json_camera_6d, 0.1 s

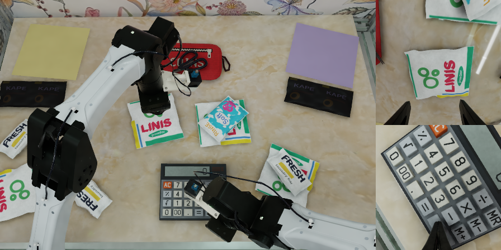R 59 209 823, -37 17 91, 53 -77 35, 0. L -80 -62 869, 5 36 93, 20 91 -36, 60. Camera 864, -1 -42 -91
{"right": {"position": [0.059, 0.209, 0.823], "rotation": [-0.765, -0.613, -0.197, 0.528, -0.772, 0.354], "gripper": 0.000}, "left": {"position": [-0.080, -0.062, 0.869], "rotation": [0.979, -0.202, 0.030, 0.199, 0.911, -0.361], "gripper": 0.060}}

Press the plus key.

{"right": {"position": [0.055, 0.197, 0.802], "rotation": [-0.737, -0.615, -0.279, 0.513, -0.779, 0.360], "gripper": 0.000}, "left": {"position": [-0.070, -0.049, 0.889], "rotation": [0.996, -0.081, 0.023, 0.082, 0.898, -0.433], "gripper": 0.060}}
